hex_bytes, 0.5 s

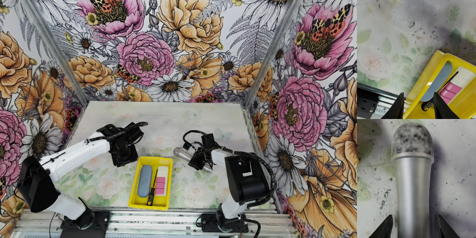R 88 874 426, -45 85 28, 52 0 85, 59. L -226 755 356, -1 100 6, 92 -1 40, 41. Camera 895, 1 77 64, 100 -1 0

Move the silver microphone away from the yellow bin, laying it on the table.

9A97FA5577FF7F97F53E78008008008008008008F4
